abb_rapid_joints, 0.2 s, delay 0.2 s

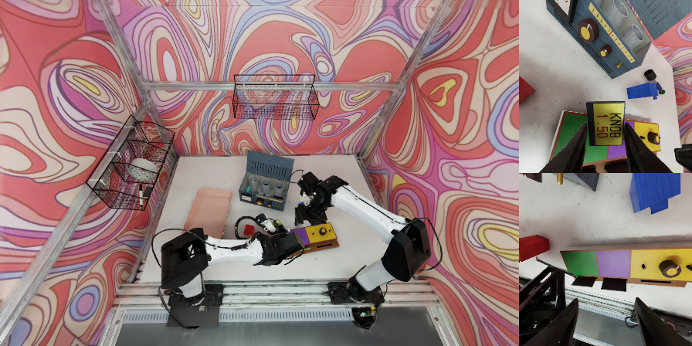R joints 33 90 76 -72 -12 29, 224 -120 143, -6 21 -98, 6 -97 -21, 67. L joints -73 94 54 -19 -43 -93, 216 -15 101, 75 -16 -64, 29 -80 53, 43. Camera -121 64 886, 64 -1 -77, -1 -100 0
T_ROB_R: MoveAbsJ [33.1,90.4,75.7,-72.0,-11.7,28.5], vmax, fine, tool0;
T_ROB_R: g_MoveTo 66.7;
T_ROB_L: MoveAbsJ [-73.2,94.3,54.1,-18.9,-42.8,-92.7], vmax, fine, tool0;
T_ROB_L: g_MoveTo 42.5;

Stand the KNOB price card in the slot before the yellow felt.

T_ROB_R: MoveAbsJ [28.4,92.0,82.2,-70.8,-14.3,58.0], vmax, fine, tool0;
T_ROB_R: g_MoveTo 81.3;
T_ROB_L: MoveAbsJ [-73.6,109.4,62.6,-0.1,-50.3,-105.7], vmax, fine, tool0;
T_ROB_L: g_MoveTo 28.2;
